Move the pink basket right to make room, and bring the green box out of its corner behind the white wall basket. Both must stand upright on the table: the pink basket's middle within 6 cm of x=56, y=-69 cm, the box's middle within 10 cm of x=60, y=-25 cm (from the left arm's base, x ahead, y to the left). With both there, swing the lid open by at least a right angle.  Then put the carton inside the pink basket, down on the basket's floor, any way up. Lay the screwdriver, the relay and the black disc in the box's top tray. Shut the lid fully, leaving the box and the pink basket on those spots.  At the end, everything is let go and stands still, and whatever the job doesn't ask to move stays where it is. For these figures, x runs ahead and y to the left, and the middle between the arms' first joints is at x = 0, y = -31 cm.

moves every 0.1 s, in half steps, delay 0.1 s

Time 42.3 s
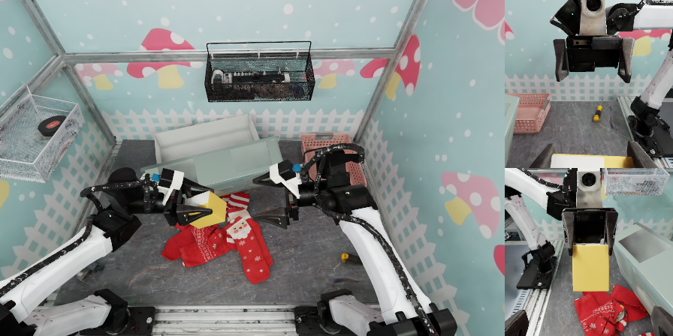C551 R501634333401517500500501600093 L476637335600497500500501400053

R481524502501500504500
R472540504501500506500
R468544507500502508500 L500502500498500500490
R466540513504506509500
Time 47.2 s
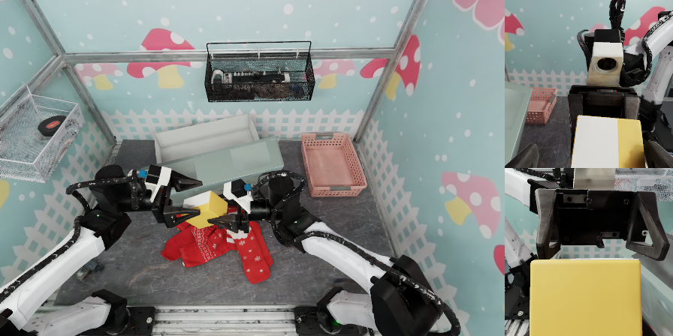C551 R479648334400505503503498600053 L460635340599500513513497401080

R626528497492506488490 L397450514492464508500
R618534495488510481490 L402454517490460510500
R602542494480512477504 L399460523487454512500
R585548494475512476500 L387462531485446513500
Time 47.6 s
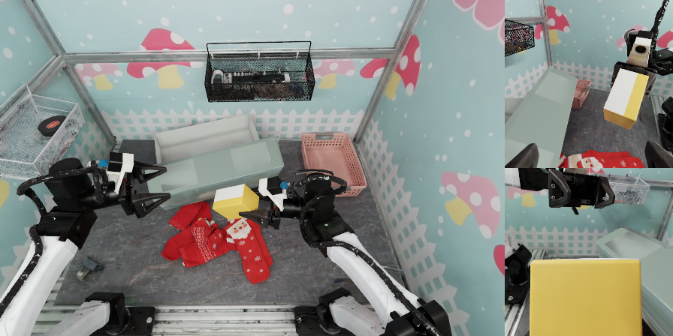C551 R499647337402509515515494599053 L441627346592506539539495408080

R580540497474516478490 L375460536482440515500
R580532497476516480490 L362458543480432516500
R577528492477516483504 L354460548478428518500
R578526490477514485500 L350462549478424518500
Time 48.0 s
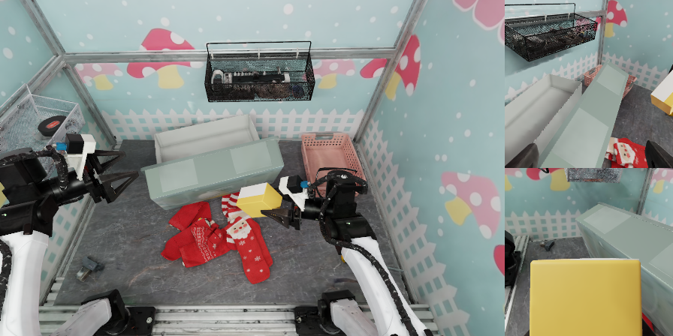C551 R512648340406519528528496596053 L420619354573515567568494427080

R576526488477514485490 L348462551478422518500
R580526489474516486490 L343460552480420518500
R581524487474516488504 L337458554481418520500
R600526501470524485500 L330476557480424524500
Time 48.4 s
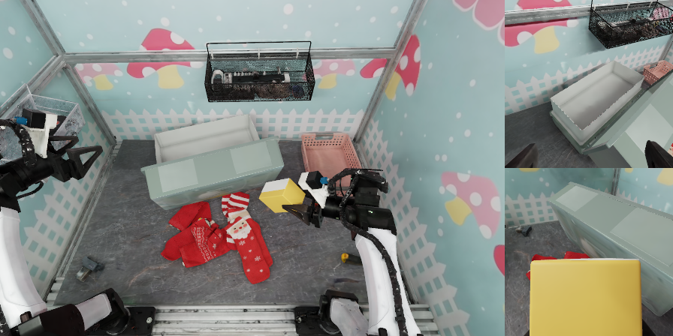C551 R528649343414529542542495590053 L394612363538529588592496461080

R615526515469532483490 L324490558478430526500
R625536546462542479490 L328516555477446530491
R623544566458548478504 L337532550478460534491
R610554598453552481500 L364536540480474535492
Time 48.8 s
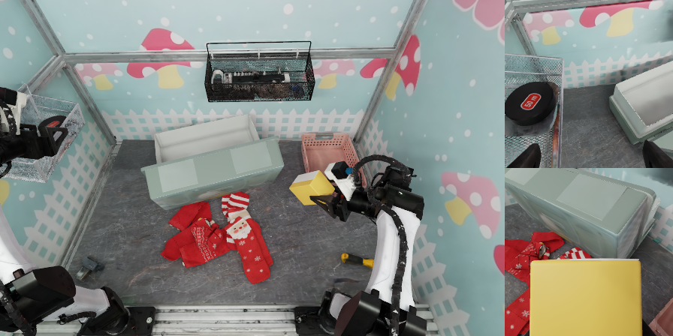C551 R548650351430544557562496579053 L367615373506545589599505490072

R606560624450558483490 L388528533484484533500
R604564643450564483490 L422508522492492529500
R602564653451566481504 L444496514497496524500
R601566655453570481500 L468484507502498517500
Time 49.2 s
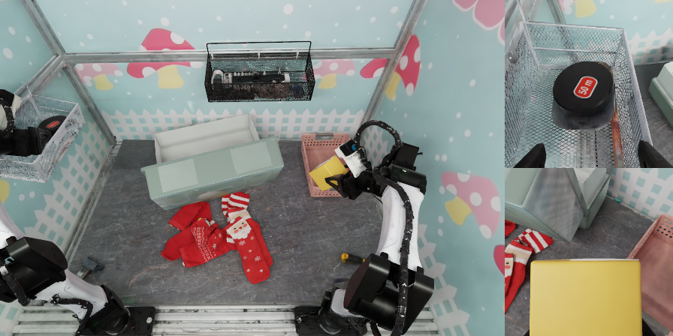C551 R563657372452562562580502559053 L352622378495554584599516495069

R603568656453572480490 L483480504506498511500
R592596643451570481490 L491478502507498508500
R580620630449570483504 L493476503509500506500
R554652598449564489500 L493476503509500506500
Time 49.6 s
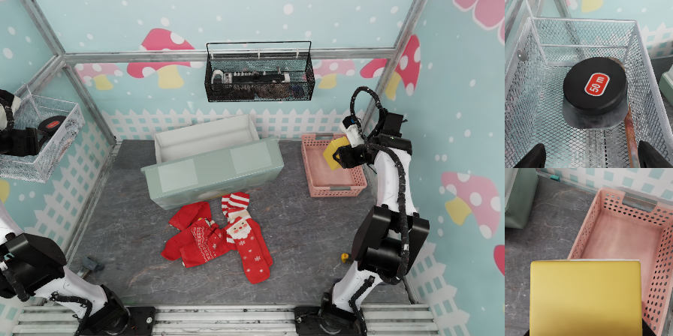C551 R576666398480577560595501531053 L351623378493555583598519496069

R537672574451558491490 L495476503509500506500
R521666544458546495490 L495476503509500504500
R516646532466538495504 L497478503507500504500
R513616517478526497500 L498480502505500503500
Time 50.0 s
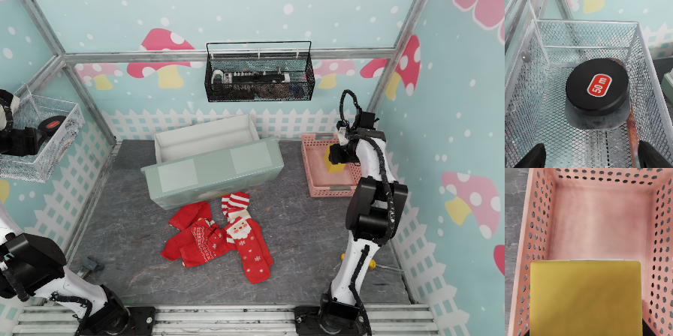C551 R579689409495589546600502508053 L350621378492554584598520496069

R508596510486516497490 L502486502
R503582503492510498490
R499586496490504500504 L502504500
R496578491487502501500 L502506500
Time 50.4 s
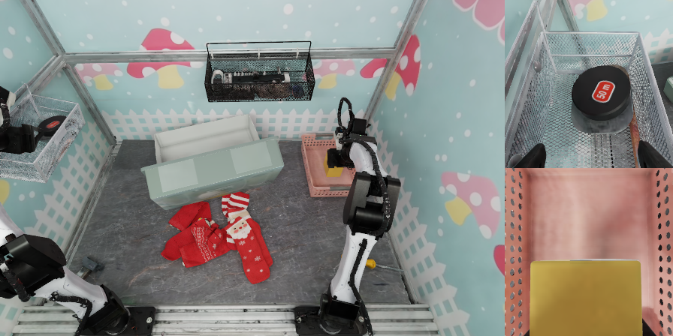C551 R581697411499589546600500501053 L350619378491552585597522497069

R494562490487500501490 L502506500
R492552488485500501490 L502506500
R493550484485500501504 L502506500
R492552482484500500530 L502506500
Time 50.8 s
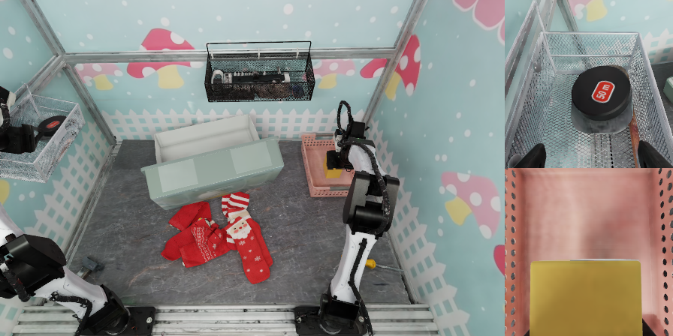C551 R581699412499588548600500501053 L350619378491552585598522497069

R492552482483500502529 L500506500
R492548482485500503518 L500506500
R492538482487500501500 L500506500
R495520485492500500500 L500506500
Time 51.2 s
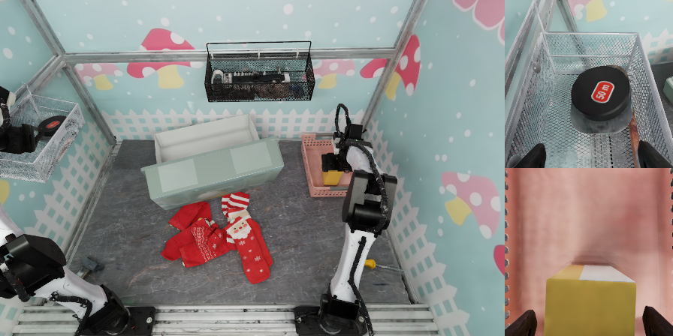C551 R580704411499590543600501501080 L350619378492552585598522497069

R498504491 L500504500
R499498496
hold
R500476492
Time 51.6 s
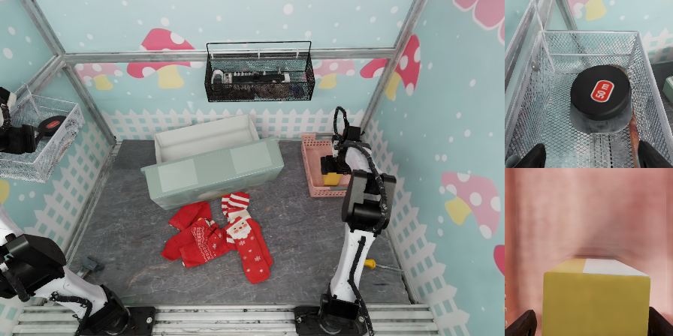C551 R580705410499591541600501501080 L350619378492552585598521496069

R501454488
R502424482
R502394482
R505378489511500498500
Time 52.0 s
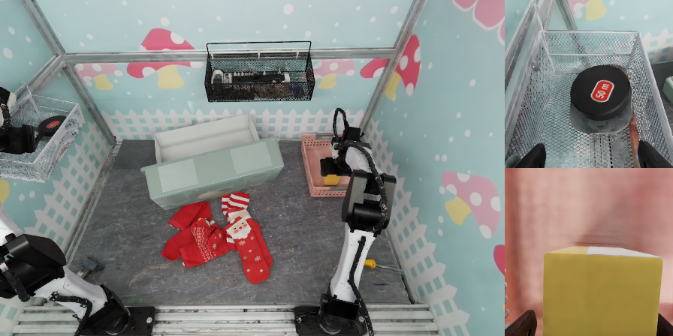C551 R579704406498593536600502501080 L350619378492552585598521496069

R506374491513500497500
R508404493511500498500
R508436493509500498500
R507456495506500499500
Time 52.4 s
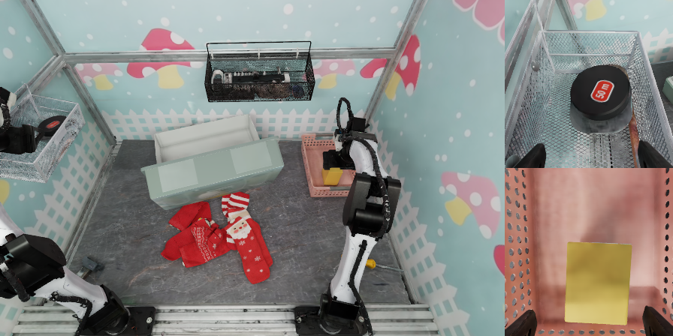C551 R579693405498592538600502501080 L350619378492552585598521496069

R506460499507500497500
R508460502509500498500
R509458504511500498500
R507458506511500498500
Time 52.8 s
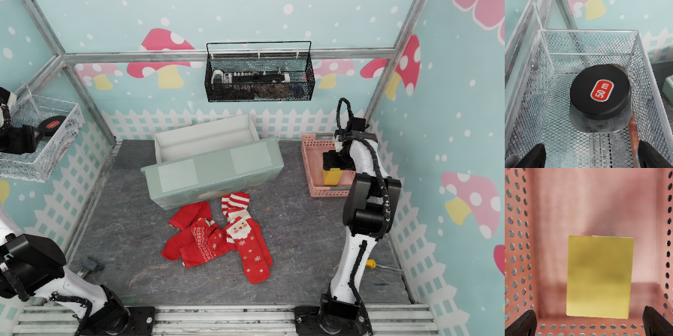C551 R579693404498593537600502501080 L350620378492552585598521496069

R505462507509500498500
R507476506507500497500
R506494501
R505508497
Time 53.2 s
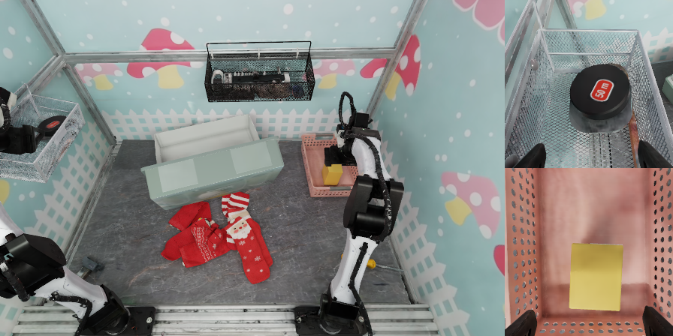C551 R579687406499591542600501501080 L350620378492552585598521496069

R500510498
R498510500
R498510498
R498510500
R498510500
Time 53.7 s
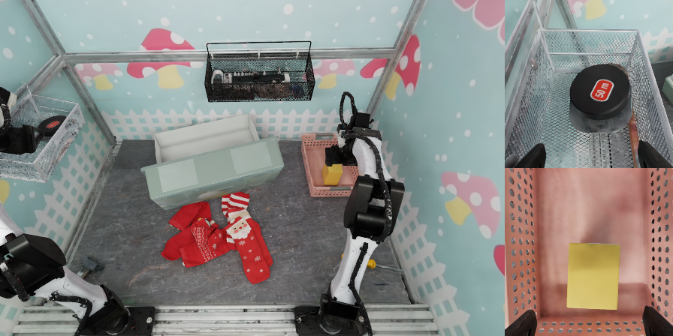C551 R579688405499591542600501501080 L350620378492552585598521496069

R498508500
R498506502
R500504502
hold
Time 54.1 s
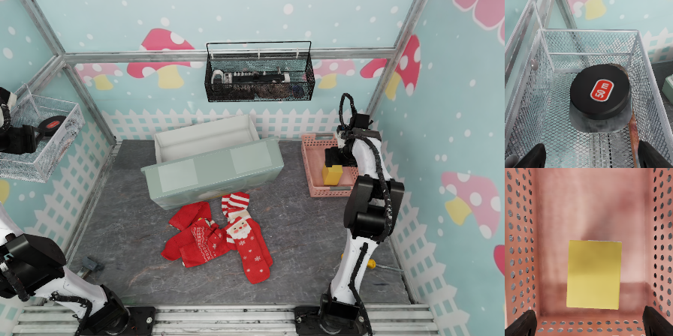C551 R579688405499591541600501501080 L350620378492552585598521496069

hold
R502496482500510500500 L496516509492498500500
R502492462500522500500 L494532519479496502500
R505480421502544500500 L489546530477494501500
R511456396509562498500 L489560532475494501500
